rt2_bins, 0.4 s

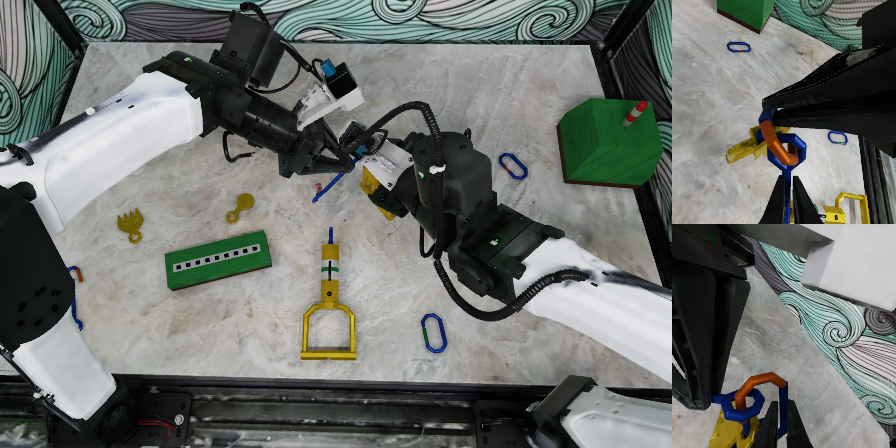R 349 -66 205, 84 39 -38, 55 -60 58, 6. L 333 -13 185, -9 -81 -58, -92 -15 36, 6. Camera -2 -18 698, 42 3 -91, 2 -100 -2

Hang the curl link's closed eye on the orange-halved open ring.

0 128 127 128 128 128 128 255 128 126 128 125 129 124 255
